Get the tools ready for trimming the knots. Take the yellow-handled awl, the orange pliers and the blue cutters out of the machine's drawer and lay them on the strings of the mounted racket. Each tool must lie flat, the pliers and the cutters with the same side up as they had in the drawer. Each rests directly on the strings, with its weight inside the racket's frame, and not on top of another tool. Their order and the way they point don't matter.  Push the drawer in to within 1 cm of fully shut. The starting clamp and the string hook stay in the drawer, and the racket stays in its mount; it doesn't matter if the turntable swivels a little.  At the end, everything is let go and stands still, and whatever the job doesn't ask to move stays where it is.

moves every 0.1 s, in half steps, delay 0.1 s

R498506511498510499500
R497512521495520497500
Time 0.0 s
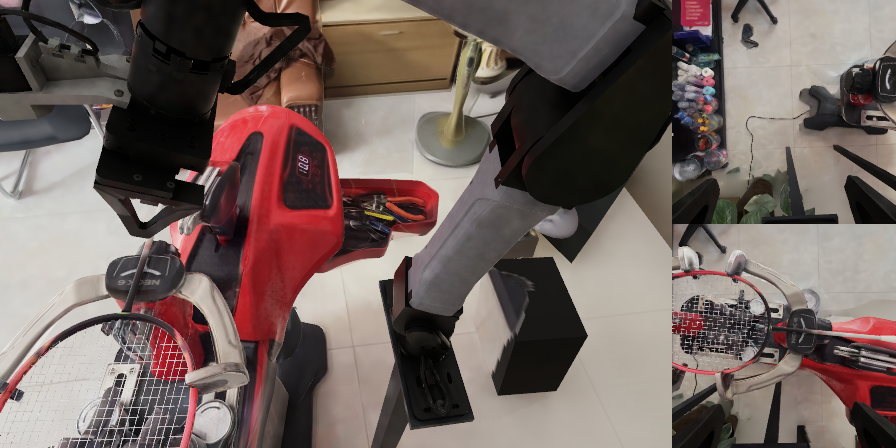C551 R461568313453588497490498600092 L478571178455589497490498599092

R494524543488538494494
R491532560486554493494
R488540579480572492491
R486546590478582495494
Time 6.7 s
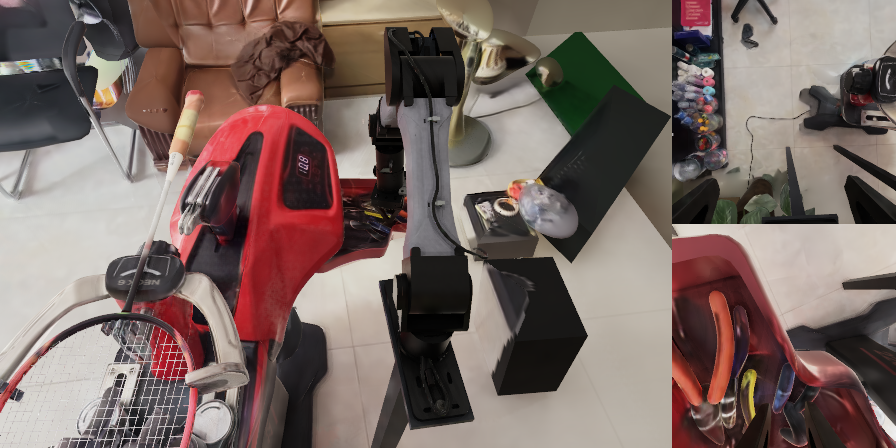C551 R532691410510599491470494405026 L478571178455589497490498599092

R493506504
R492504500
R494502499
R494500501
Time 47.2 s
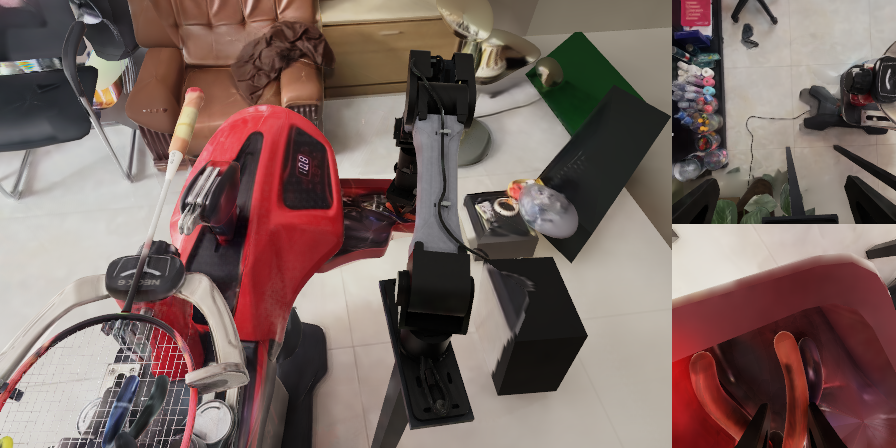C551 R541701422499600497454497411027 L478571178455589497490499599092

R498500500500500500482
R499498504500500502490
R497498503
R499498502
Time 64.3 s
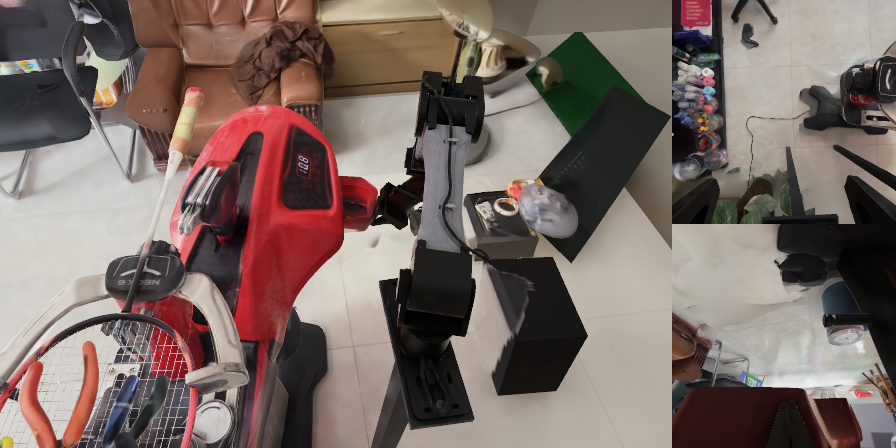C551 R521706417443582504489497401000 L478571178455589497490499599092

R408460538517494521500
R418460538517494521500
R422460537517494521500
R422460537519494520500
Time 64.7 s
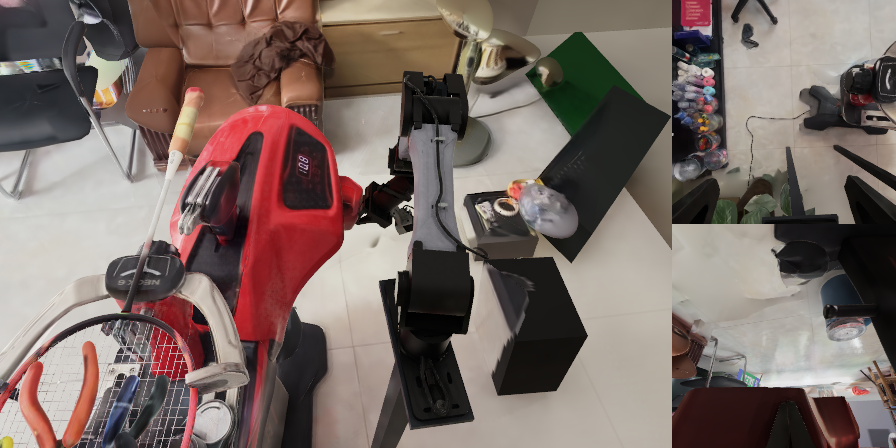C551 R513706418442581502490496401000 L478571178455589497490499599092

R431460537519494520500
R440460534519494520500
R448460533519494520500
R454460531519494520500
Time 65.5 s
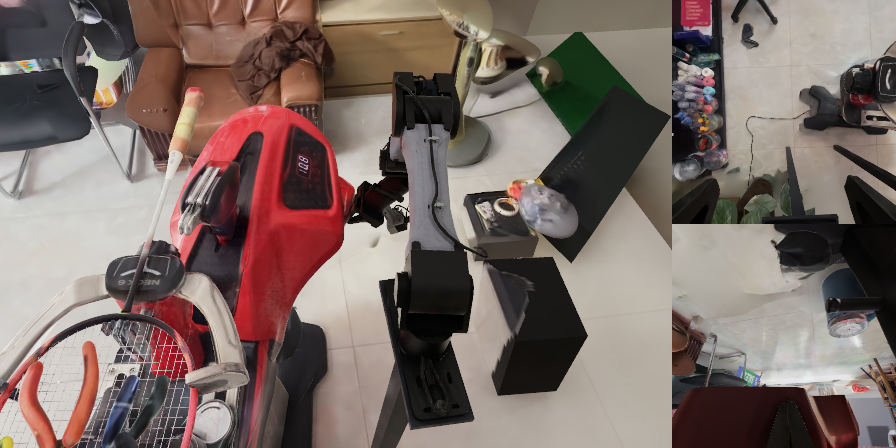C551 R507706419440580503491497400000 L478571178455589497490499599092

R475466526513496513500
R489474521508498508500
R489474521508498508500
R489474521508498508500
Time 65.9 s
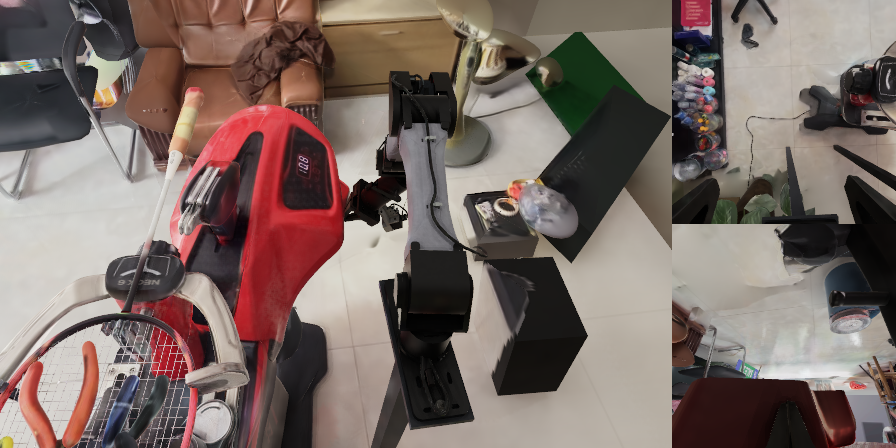C551 R506705419438579504492499400000 L478571178455589497490499599092

R489474521508498508500
R489474521508498508500
R489474521508498508500
R489474521508498508500
R489474521508498508500
R489474521508498508500
R489474521508498508500
R515470519508498508514
R541468517508498508511
R571454512508498508534
R597448504507498504525
R620444484500498498540
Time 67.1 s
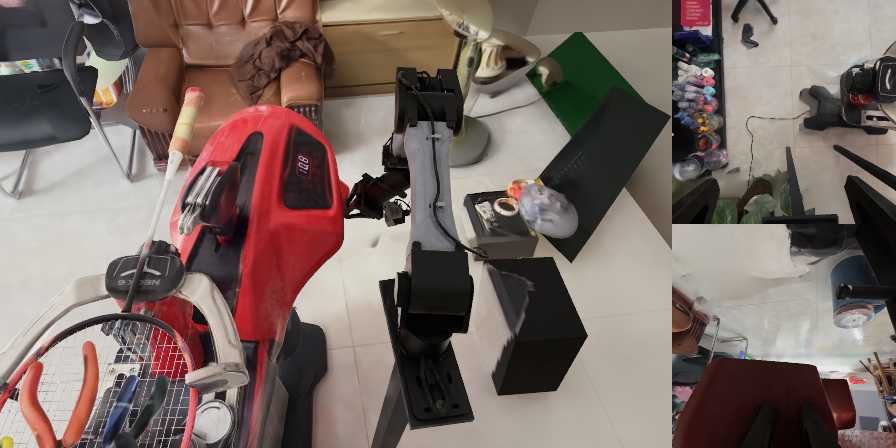C551 R508700422434575508493504400028 L478571178455589497490499599092

R636446460492500494536
R622460443486498493540
R601472431482496492526
R561496428478494493513
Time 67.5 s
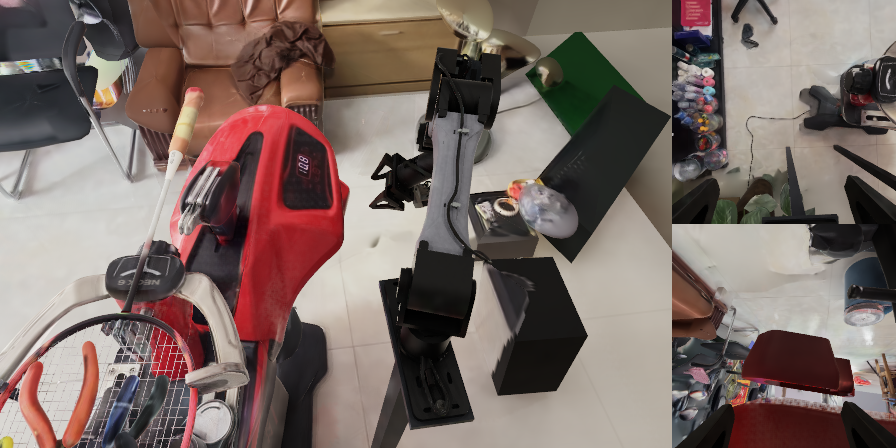C551 R527686426433573516490513401088 L478571178455589497490499599092

R535514430476494493500
R524524435476496493500
R523526441476498493500
R523526447478500493500
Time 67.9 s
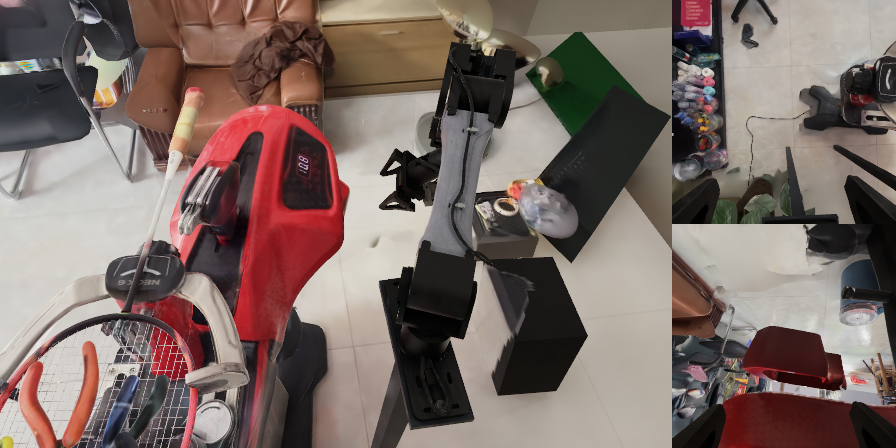C551 R528685423432572514492512401091 L478571178455589497490499599092

R523524449480500492500
R522524454480500492500
R522522462482500492500
R518518473486500493500
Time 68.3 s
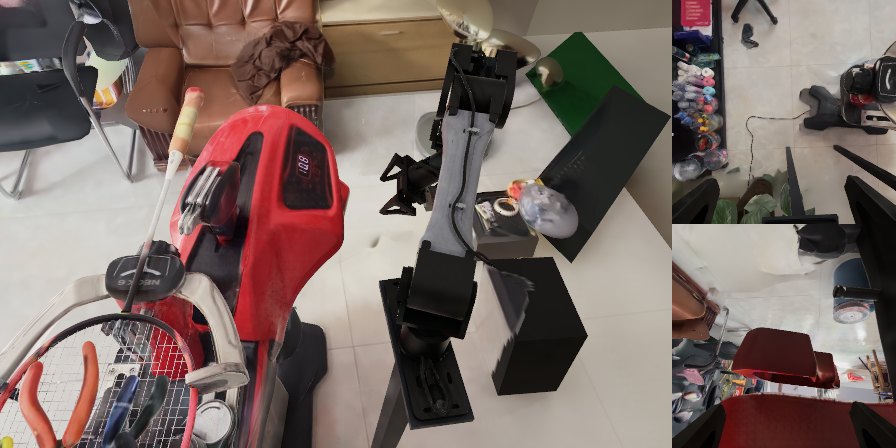C551 R529686419433573510493507400091 L478571178455589497490499599092

R510516483490500494500
R504512491495500497500
R501510498
R500508498
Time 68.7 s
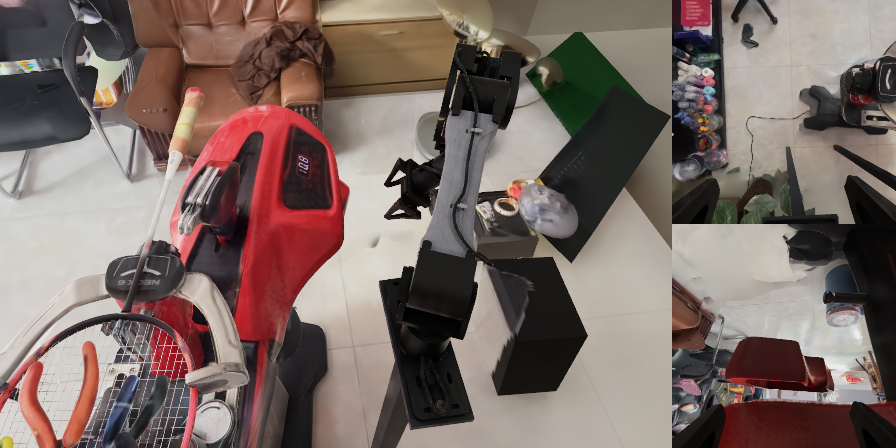C551 R531687417435576507493504400091 L478571178455589497490499599092

R498508500
R498508500
R498506500
R498506500
R498506500
R498506499
hold
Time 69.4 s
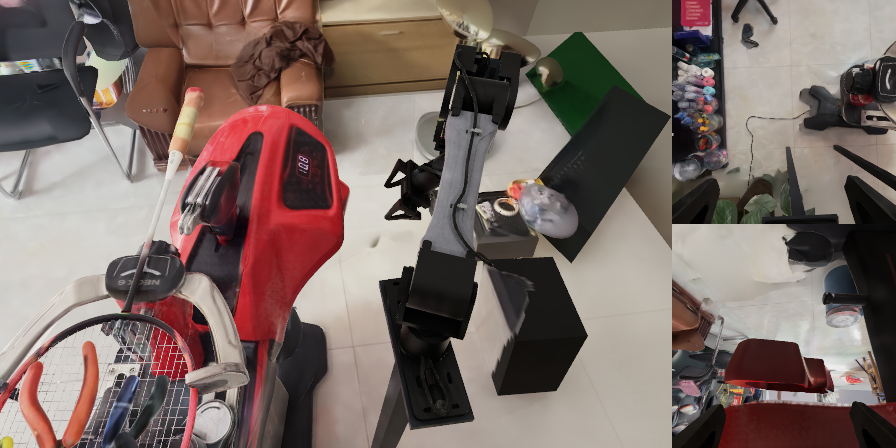C551 R531687417435576507493503400091 L478571178455589497490499599092

hold
hold
hold
hold
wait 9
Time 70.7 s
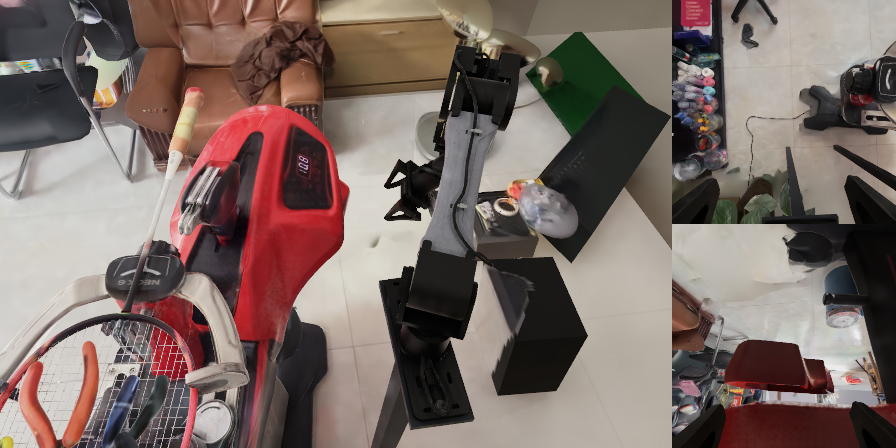C551 R531688417435576507493504400091 L478571178455589497490499599092

done
